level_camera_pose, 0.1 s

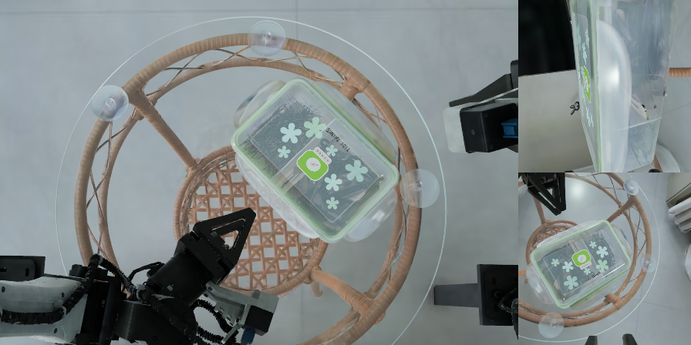R 180 523 159, -65 75 12, -21 -33 92, 16. L -26 777 90, 67 30 68, -22 96 -20, 42. Camera 854, -1 98 20, 100 1 0
R545631290435575512479467592016 L494694273567530568478596480042

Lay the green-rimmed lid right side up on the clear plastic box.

R545631290435575512479467592015 L495692273569527568482596480044
